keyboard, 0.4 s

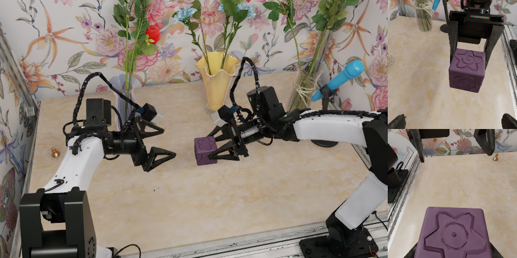R 45 675 576, -92 36 -17, -18 2 98, 56. L -76 638 560, 87 38 33, 37 -4 -93, 92. Camera 864, 0 72 69, 100 0 0

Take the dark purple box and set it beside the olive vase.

R> x40
